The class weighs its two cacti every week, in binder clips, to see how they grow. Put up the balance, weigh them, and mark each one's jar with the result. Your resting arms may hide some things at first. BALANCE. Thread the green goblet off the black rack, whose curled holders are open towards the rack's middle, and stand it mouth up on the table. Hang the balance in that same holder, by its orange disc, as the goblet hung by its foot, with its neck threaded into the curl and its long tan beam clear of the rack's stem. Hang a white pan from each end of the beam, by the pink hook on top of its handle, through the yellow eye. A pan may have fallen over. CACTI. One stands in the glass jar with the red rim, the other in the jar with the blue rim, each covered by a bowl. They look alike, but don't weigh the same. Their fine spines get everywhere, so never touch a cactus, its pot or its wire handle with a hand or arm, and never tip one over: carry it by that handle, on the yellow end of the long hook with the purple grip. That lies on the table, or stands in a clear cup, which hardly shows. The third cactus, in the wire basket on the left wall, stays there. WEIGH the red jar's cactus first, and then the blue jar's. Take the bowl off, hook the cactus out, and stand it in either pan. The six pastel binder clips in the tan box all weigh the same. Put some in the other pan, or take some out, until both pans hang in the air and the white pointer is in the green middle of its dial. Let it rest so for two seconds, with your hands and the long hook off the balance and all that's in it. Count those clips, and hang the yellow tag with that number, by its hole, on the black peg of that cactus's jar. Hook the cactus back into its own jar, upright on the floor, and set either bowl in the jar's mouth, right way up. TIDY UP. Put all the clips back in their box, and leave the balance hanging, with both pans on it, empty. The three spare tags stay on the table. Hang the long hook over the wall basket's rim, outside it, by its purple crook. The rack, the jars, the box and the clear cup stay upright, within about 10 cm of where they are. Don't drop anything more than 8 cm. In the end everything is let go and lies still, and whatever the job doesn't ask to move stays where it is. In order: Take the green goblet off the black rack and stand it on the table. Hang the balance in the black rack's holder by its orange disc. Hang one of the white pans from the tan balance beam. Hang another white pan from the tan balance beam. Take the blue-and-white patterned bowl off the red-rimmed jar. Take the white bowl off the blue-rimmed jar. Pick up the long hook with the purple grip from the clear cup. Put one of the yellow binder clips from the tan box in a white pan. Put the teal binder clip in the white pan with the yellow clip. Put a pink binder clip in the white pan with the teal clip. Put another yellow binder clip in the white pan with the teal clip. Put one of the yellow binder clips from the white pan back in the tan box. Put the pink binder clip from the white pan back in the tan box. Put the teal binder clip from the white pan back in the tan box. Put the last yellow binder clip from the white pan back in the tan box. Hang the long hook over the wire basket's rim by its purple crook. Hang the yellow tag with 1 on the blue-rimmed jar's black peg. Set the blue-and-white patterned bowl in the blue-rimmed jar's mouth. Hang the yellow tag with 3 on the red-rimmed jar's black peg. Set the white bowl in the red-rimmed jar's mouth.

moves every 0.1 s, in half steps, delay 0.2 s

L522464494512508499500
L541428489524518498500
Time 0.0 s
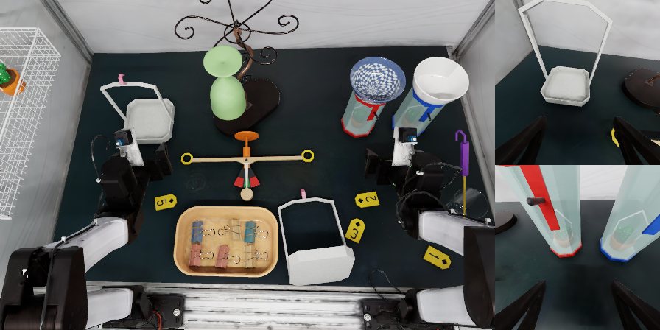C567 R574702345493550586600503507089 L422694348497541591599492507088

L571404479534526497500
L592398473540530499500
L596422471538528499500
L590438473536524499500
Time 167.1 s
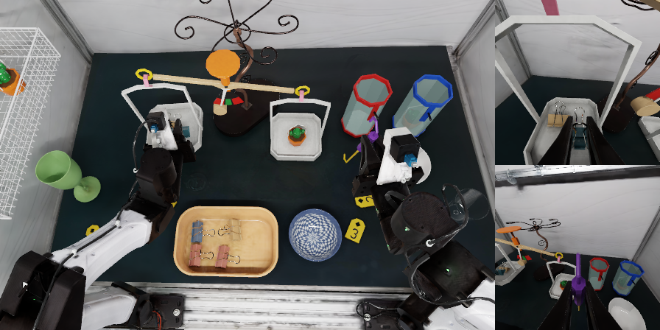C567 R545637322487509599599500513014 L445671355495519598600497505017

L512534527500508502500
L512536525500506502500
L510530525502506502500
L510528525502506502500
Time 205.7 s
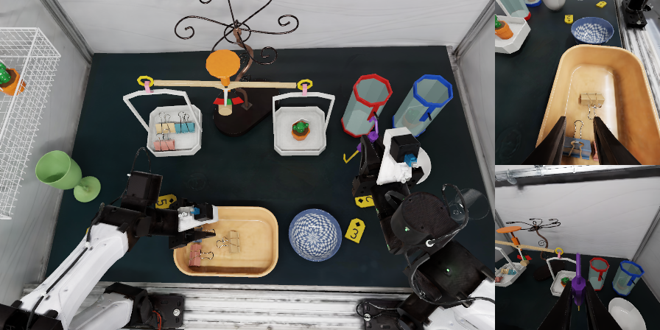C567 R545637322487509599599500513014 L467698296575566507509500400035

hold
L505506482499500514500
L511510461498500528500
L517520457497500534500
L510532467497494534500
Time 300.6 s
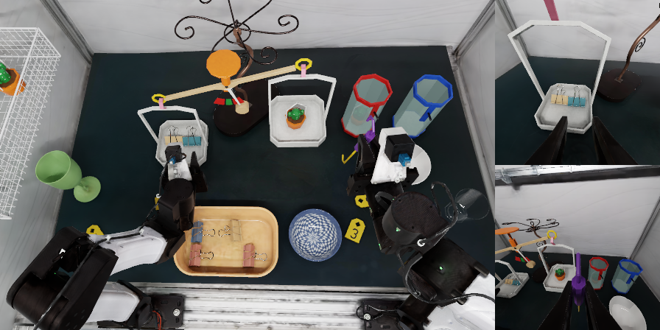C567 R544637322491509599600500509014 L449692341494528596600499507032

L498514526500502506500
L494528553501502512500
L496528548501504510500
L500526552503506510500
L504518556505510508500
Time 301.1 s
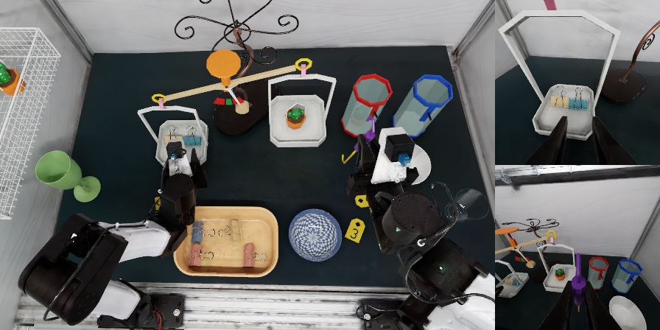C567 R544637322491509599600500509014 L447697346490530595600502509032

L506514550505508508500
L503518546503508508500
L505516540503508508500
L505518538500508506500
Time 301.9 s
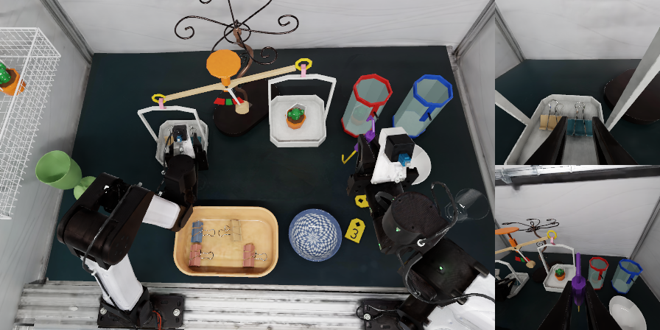C567 R544637322491509599600500509014 L446701360491526596600505508032

L501514518496506504500
L503516516496506504500
L503518516496506504500
L503522516494506504500
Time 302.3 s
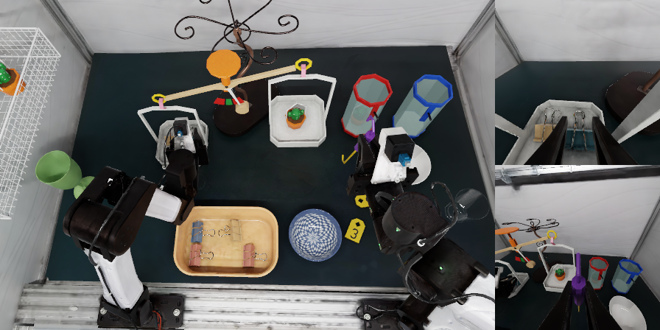C567 R544637322491509599600500509014 L446701364491525597600505508032

L501522512494506504500
L502520506494506504500
L502520500494504504500
L504520498494504504500
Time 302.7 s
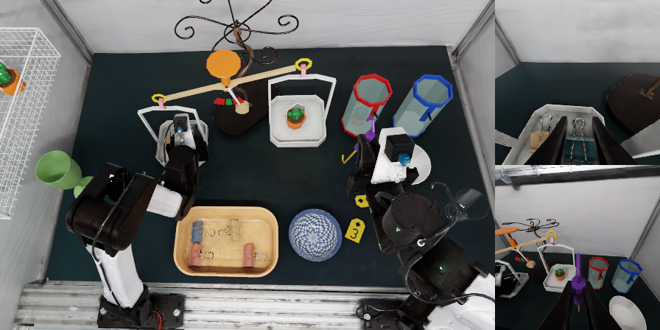C567 R544637322491509599600500509014 L446702366492524597600505507032

L504518498494504504500
L504516498494504504494
L504514498494504504494
L502512498496504504488
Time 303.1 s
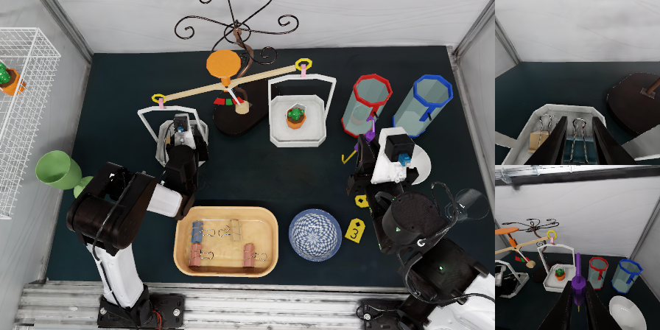C567 R544637322491509599600500509014 L446703366492525596600505507030

L502510498496502502488
L500508498498500502488
L498502498498500500491
L498500500500500500493
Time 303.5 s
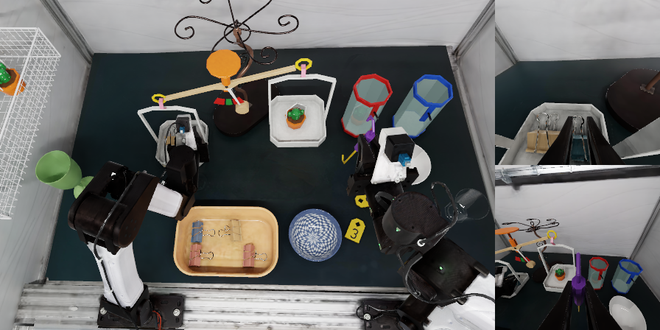C567 R544637322491509599600500509014 L447704366493527596600507505013

L498500500500500500495
hold
hold
hold
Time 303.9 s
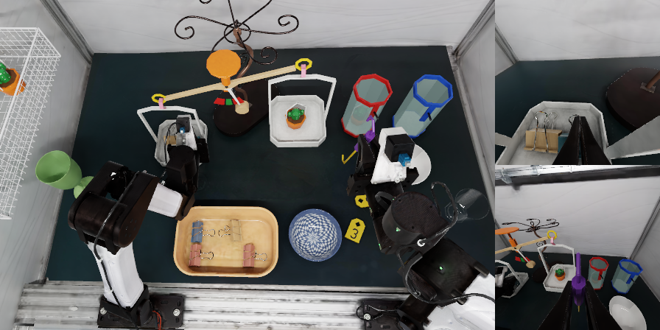C567 R544637322491509599600500509014 L447704366493527596600507505000

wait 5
L496500496500504494532
L491502493499510490532
L493502490499508490518
L499498492501506492500
L510490495506506494500
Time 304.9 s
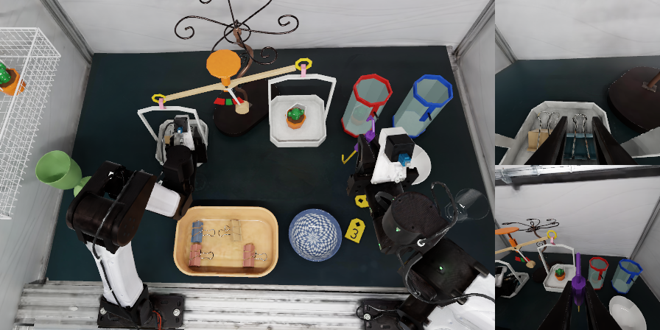C567 R544637322491509599600500509014 L444706366495529596600506503031

L508488497506504494500
L508490495504502494500
L506492496
L504492496
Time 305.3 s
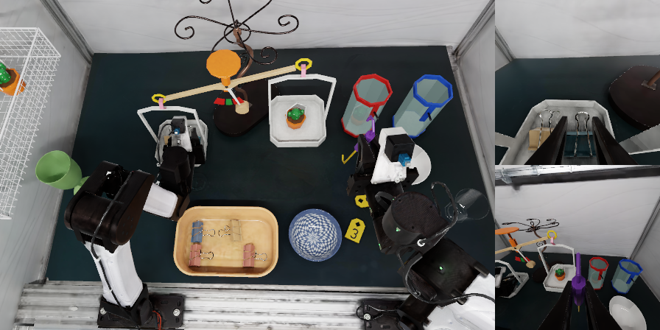C567 R544637322491509599600500509014 L445706366497528596600505502031

L502490500
L502490500
L500488502
L500490502
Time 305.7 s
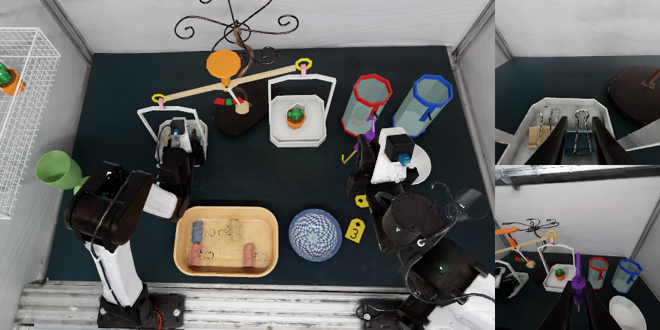C567 R544637322491509599600500509014 L445706365497529596600503502031

L500492502
L500496500
hold
hold
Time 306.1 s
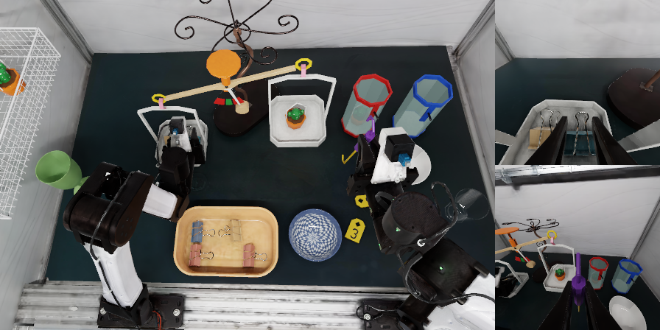C567 R544637322491509599600500509014 L445705365497527596600502502031

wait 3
L502504506
L503506510
L503506512
L503508518498498502500
L506510522
L505516518
L503524510492498503500
L500532504490498505500
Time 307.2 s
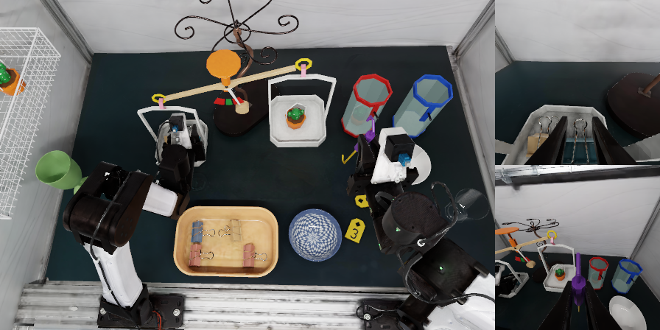C567 R544637322491509599600500509014 L445702368498524597600501502031

L500532502490498505500
L500530504492498505500
L500528504492498505494
L500524502492498503494
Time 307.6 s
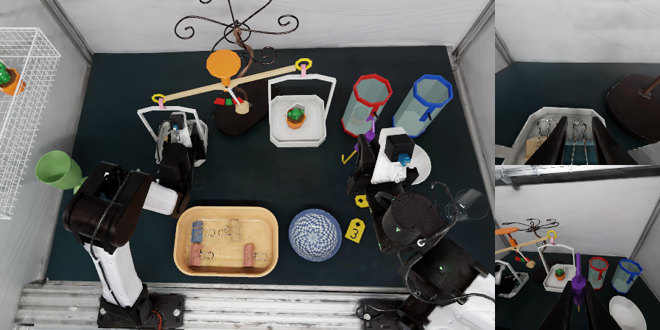C567 R544637322491509599600500509014 L445703368497525597600502502031

L500514500494500502488
L500506500498500502488
L500502502500500500488
L500502500500500500490
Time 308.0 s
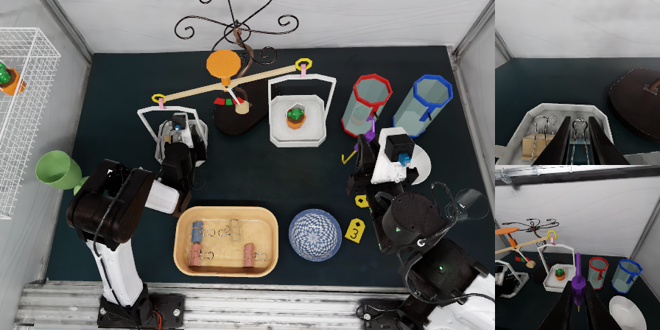C567 R544637322491509599600500509014 L445706368496529596600503503017

L500500500500500500494
L500500500500500500494
L500500500500500500494
L500500500500500500504
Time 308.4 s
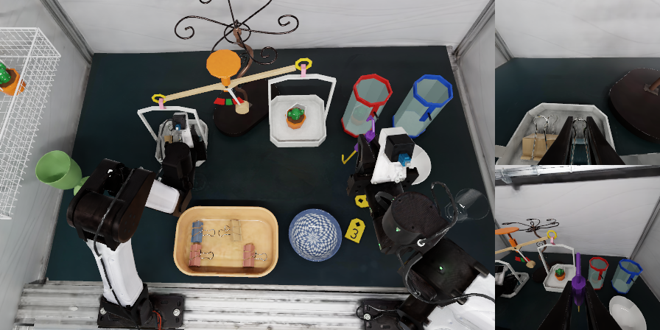C567 R544637322491509599600500509014 L445706368496529596600503503017

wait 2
L500494500
L500488500
L498484498
L498478498
L498472498
L498466500
L496460500
L496458502
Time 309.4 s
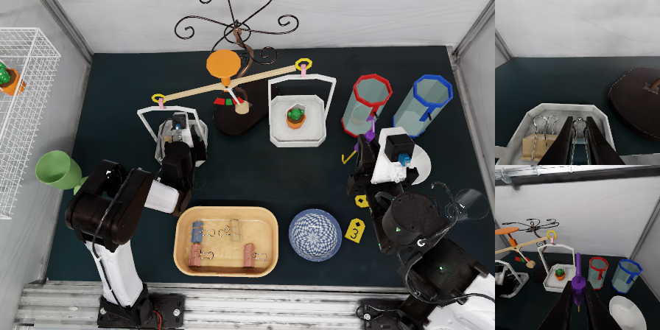C567 R544637322491509599600500509014 L445705368496530595600504503017

L496454502
L496454502
L496454502506500498500
L496454504506500498500
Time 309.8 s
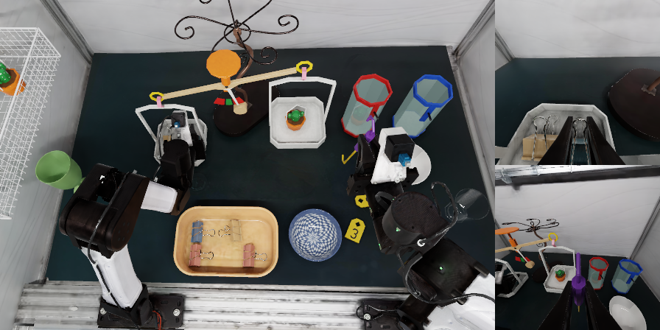C567 R544637322491509599600500509014 L445703368496531595600504503017

L496452504506500498500
L494452504506500498500
L496448502508500497500
L496446500508500497500
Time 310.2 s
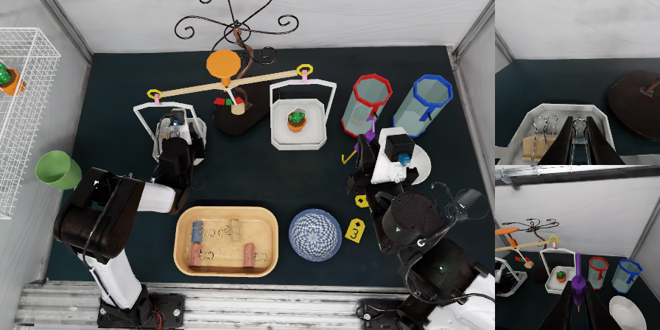C567 R544637322491509599600500509014 L445701367496532595600504503017

L498444494508502497500
L497442486508500497500
L496442478506500498500
L494448468
